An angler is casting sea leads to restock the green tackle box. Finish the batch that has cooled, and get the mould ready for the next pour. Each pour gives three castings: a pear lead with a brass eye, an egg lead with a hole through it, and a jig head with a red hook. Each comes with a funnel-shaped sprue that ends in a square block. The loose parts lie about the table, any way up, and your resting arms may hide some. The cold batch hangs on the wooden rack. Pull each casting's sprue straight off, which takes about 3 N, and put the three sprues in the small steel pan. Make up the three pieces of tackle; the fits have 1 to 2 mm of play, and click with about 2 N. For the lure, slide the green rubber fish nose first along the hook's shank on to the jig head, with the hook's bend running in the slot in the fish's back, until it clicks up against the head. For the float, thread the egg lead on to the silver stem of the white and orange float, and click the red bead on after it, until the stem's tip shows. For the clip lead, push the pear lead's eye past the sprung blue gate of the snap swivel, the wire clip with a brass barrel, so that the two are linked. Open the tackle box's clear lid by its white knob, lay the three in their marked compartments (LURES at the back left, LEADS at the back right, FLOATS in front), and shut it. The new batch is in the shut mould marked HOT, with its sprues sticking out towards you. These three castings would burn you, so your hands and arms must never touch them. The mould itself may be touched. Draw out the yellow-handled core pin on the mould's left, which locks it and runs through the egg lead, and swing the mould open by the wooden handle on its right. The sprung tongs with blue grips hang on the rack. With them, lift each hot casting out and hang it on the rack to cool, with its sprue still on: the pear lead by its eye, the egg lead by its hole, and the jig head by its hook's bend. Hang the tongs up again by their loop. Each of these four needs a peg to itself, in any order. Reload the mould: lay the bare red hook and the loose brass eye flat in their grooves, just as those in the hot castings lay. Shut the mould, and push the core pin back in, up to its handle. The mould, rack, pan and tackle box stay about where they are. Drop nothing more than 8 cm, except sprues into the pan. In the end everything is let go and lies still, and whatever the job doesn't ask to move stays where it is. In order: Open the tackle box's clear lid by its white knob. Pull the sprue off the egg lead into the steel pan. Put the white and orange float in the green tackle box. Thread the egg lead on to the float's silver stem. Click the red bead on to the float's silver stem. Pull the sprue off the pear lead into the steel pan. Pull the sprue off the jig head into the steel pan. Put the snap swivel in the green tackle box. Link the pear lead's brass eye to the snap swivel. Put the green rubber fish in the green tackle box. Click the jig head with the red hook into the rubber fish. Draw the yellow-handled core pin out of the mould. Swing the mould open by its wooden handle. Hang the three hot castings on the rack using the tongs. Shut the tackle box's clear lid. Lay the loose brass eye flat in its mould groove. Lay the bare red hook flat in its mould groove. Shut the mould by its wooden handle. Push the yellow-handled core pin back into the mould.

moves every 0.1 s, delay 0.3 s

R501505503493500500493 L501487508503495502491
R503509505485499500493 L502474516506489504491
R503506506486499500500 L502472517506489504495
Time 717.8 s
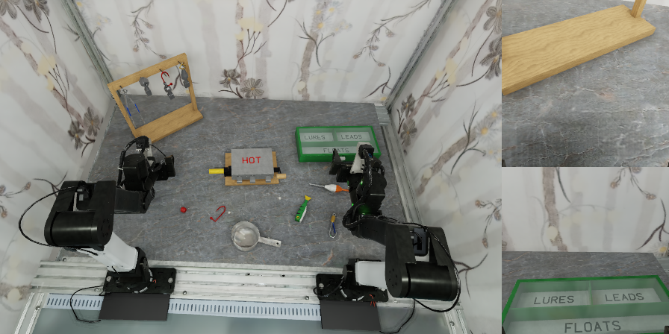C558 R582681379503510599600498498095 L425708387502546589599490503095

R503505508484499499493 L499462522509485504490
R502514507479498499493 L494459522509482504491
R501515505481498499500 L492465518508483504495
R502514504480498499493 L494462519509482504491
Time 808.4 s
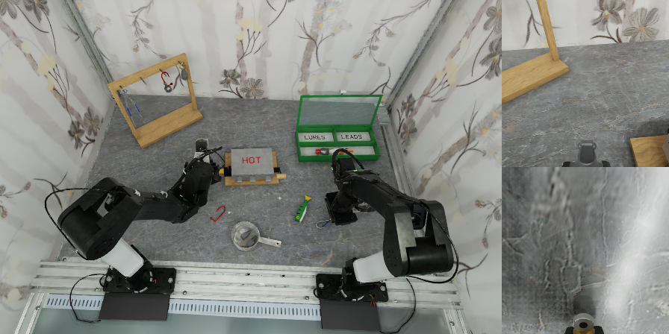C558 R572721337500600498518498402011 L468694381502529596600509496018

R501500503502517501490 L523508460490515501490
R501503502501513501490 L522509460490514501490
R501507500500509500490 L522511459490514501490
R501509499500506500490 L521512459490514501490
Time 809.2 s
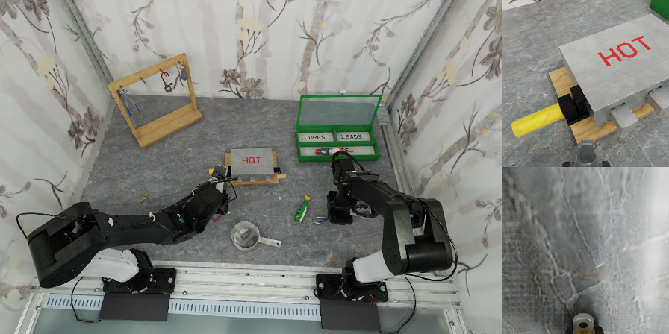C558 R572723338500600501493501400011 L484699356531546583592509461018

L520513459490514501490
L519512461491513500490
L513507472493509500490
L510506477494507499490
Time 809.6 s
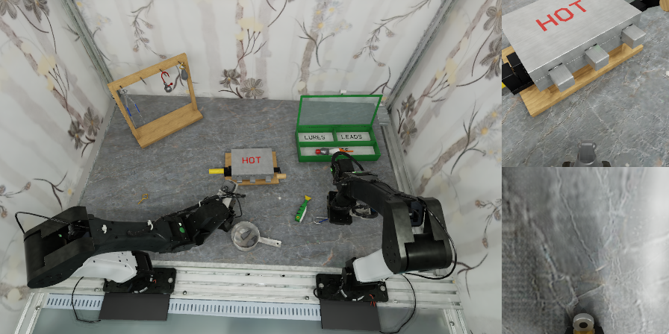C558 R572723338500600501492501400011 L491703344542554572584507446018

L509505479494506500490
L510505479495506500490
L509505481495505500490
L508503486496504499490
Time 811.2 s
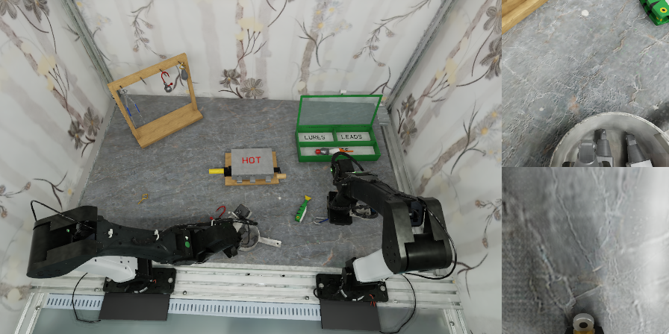C558 R572723338500600500491500400011 L499712326553566553570502428018

L503494499
L501496500
L500496501
L500497501
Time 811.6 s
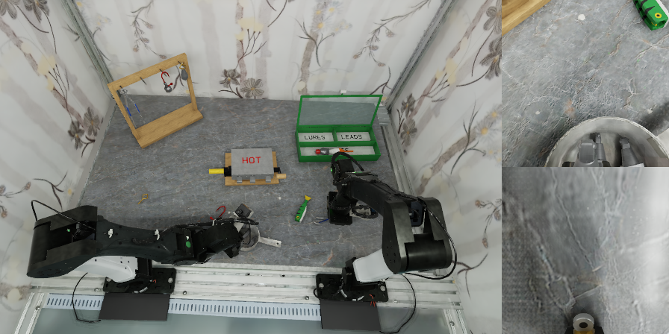C558 R572723338500600500491500400011 L500711325554565553570501428018

L500498501
hold
hold
hold
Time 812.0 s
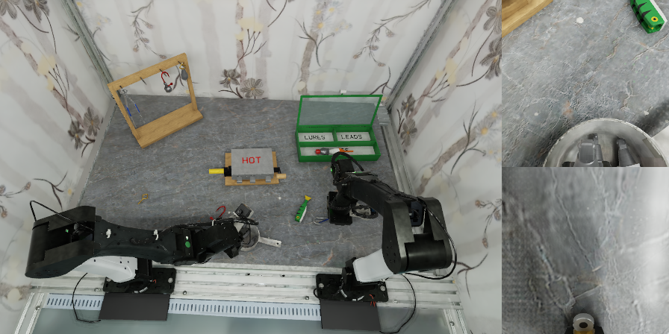C558 R572723338500600500491500400011 L500710325555565553570500428018

R500500501501500500514 L500500500500500500522
R500500501501500500512 L500500500500500500522
R500500501501500500510 L500500500500500500518
hold
R500499502
R500499502
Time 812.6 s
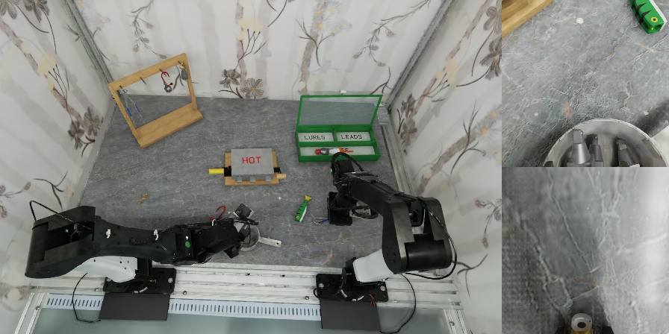C558 R572723338500600500491500400022 L500710325555565553570500428039

R500499502
R500499502
R500477501 L491485503502497500500
R500454500 L482470506503494500500
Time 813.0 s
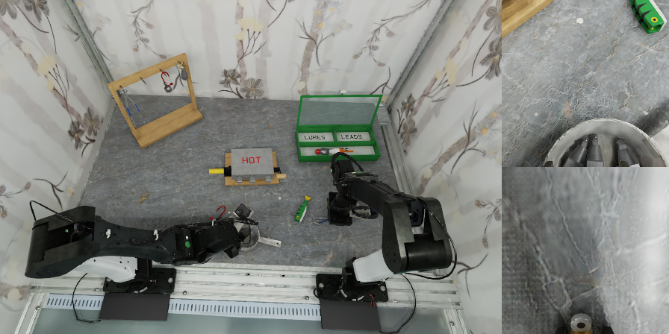C558 R572723338500600500491500400022 L500710325555565553570500428039

R500456501500484500500 L478468520506489500500
R501471500499468499500 L476478532508486502500
R502492491495456498500 L473496540507483506500
R502499490494449497500 L473500542508483507500
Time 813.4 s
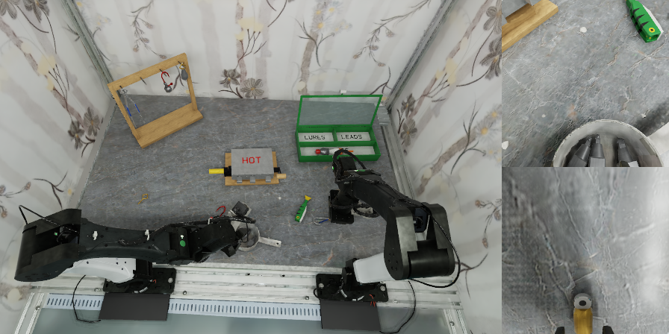C558 R572717339499600503492503400022 L499703326556562555571498429039

R501499494496445498500 L477495543509484505500
R500499497498444498500 L480491543510485504500
R500499499498443499500 L483486545511485502500
R500499500498442499500 L484484545511485501500
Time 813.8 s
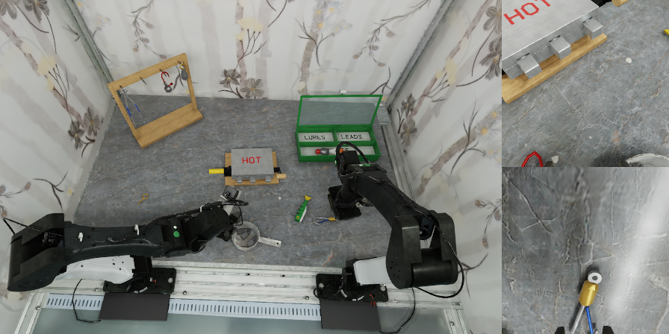C558 R572712338500600502529502404022 L492698337546558567581503442039

R500499500498443499500 L484484544511485501500
R500499500499442499500 L484484544511485501505
R500498501499441499500 L483484545512485501505
R499498501499442499500 L483484544511485501500
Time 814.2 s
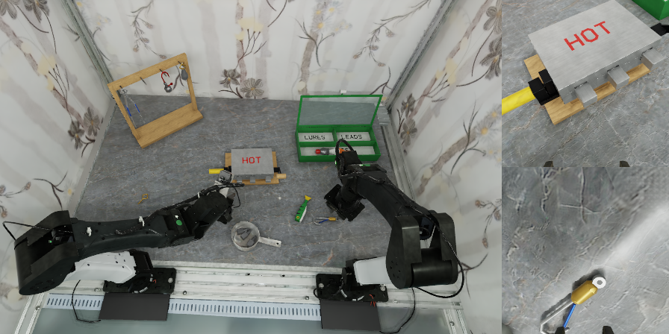C558 R573712338500600501573501432022 L487695350534552578590508456039

R499498501499442499500 L482483545512485501500
R499498501499442499500 L483482545512485500500
R500498502500443499500 L482483544511485500500
R501498502501453501500 L482483543511484501500
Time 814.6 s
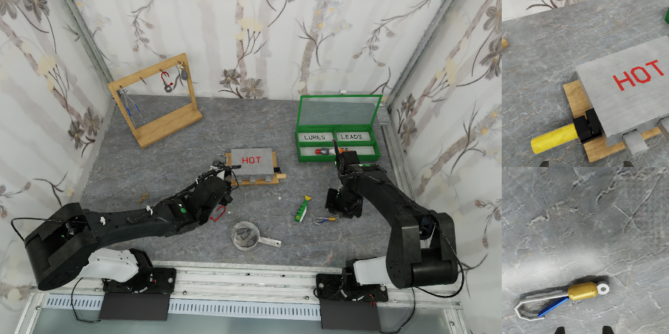C558 R573712338500600500598500478022 L482691364521545587595511472043

R502498503503464502500 L482483543511484501500
R501497503504472504500 L481484542511484501500
R501497502504476505500 L479485542511484501500
R499496503505477506500 L479485542511483501500
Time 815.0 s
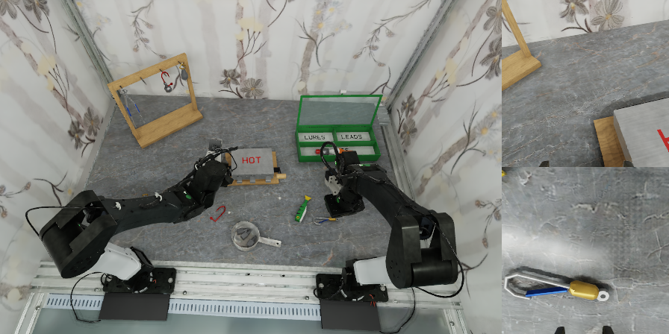C558 R573712338500600500596500526022 L478687377507536593598512487043

R498497503505479506500 L479485541510483501500
R497497503505479507505 L479485541510483501505
R497497504505479507505 L478486541510483501505
R497496504505479507500 L478488540509483501500
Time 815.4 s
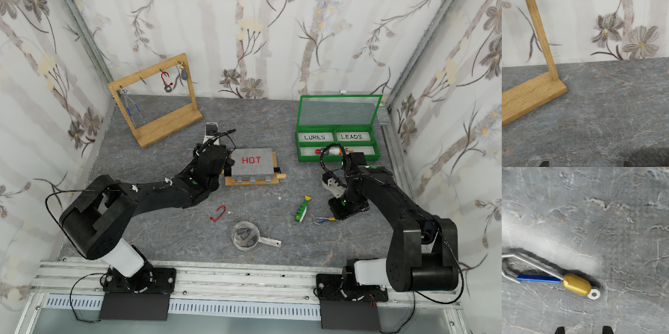C558 R575712337497600502589502546022 L473682391493527596599512504043

R497496503505479507500 L478489539509483502500
R496496503506479507500 L477490539509483502500
R496497502506479507500 L477491538508483502500
R496497502505479507500 L477492538508483502500
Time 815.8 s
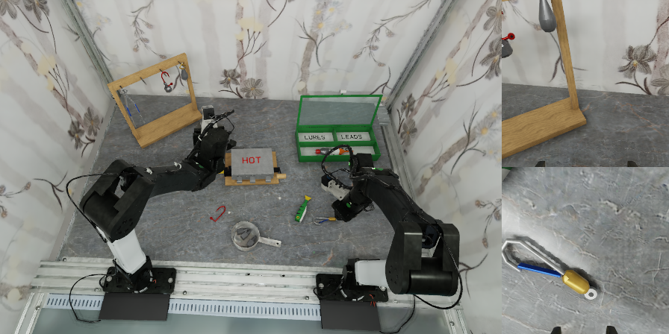C558 R576712337492600504580504560027 L468677404478517596597509521048

R496496502505479507500 L477492538508483502500
R496496502505479508500 L477493537507483502500
R496496502505480507505 L478496533506485502500
R495496502504482507505 L481499527504487502500
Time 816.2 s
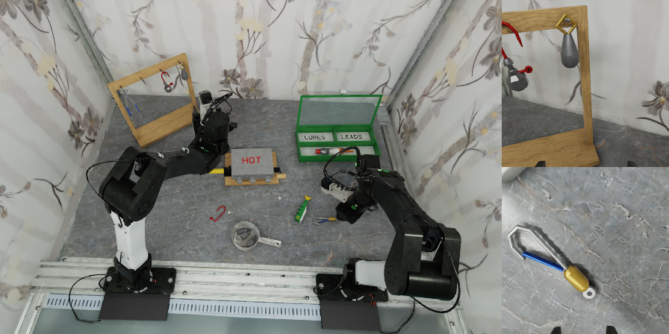C558 R577712337487599506569505573027 L464672417463508592593505537048

R494496502504485506500 L484502521503489502500
R494497502503487506500 L487505518501490502500
R494497501502489506500 L489507515500492502500
R495497501502491505500 L489510513499493503500
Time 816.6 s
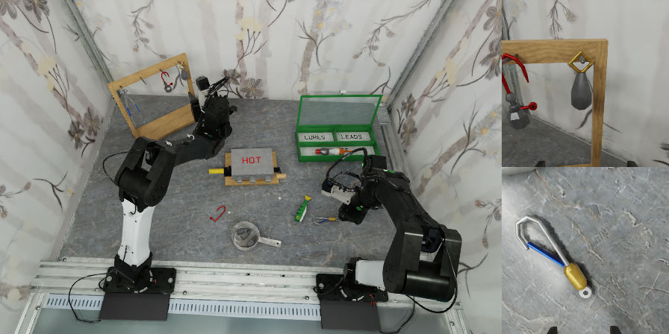C558 R578711338482598507557504582031 L459667428450500587587499550048

R495497501501492505500 L490511511498494503500
R494497501501493505500 L491513510498495503500
R495497500501488506500 L493514507497497503500
R497496500502482508500 L495514505497498503500
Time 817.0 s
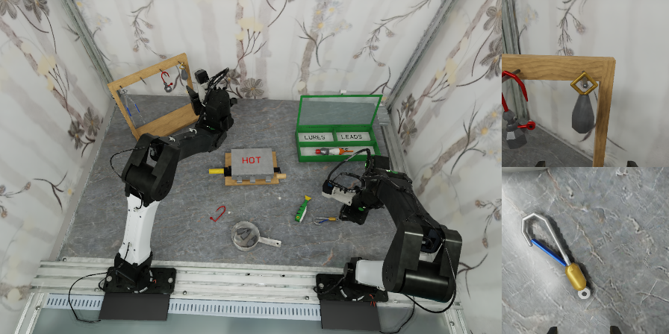C558 R578711338480598508550503587031 L457664433444497583583496556048

R498496500503477509500 L496514504497498503500
R498494502505474510500 L496514504497498502500
R496492503507472510505 L496515504497498502500
R496492502507471511505 L496515504497499502500
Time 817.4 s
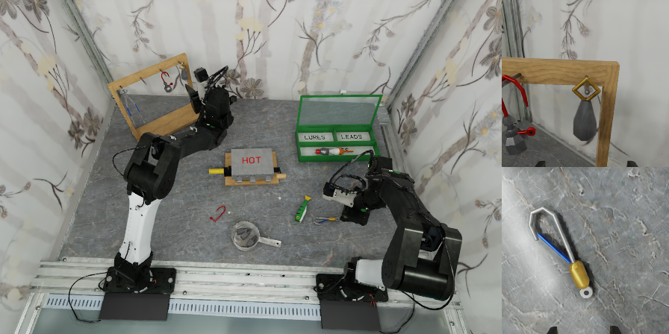C558 R578711337476597507541504591031 L456664434442496582582496558048

R494492501505477509500 L497514503497499502500
R493493501503485507500 L497509502
R492493501502491506500 L499503500
R493494501501495505500
